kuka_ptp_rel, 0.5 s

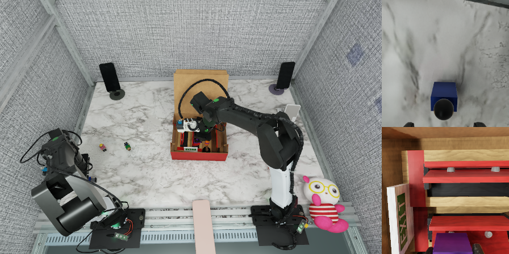R joints 38 115 89 -50 -14 -46, 317 -5 66, 3 32 -95, 100 -7 0, 27. L joints 37 74 46 -58 -9 -63, 153 450 66, -3 16 -99, 98 18 0, 46. Camera -144 30 856, 55 -1 -84, -2 -100 0

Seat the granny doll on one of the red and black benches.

R: PTP_REL {A1 0.10, A2 0.18, A3 -0.49, A4 0.61, A5 -0.03, A6 -0.30}
R: GRIP(16.2)
L: GRIP(47.3)
